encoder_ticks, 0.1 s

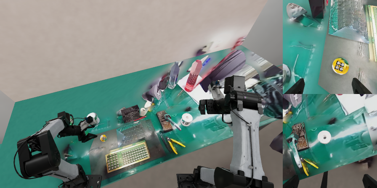R joints -13 76 98 -84 -7 -12, 273 -353 317, 48 0 -87, 1 -100 0, 95. L joints 23 89 48 -50 46 87, 264 289 88, 27 -66 -70, -91 -42 5, 73. Camera -103 -30 876, 65 2 -76, 0 -100 -2
1900,2912,3160,1097,1973,1909,95,2307,3056,2591,1480,2572,3035,73

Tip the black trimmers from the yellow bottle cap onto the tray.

1900,2912,3160,1097,1973,1909,95,2322,3073,2530,1511,2667,3163,73
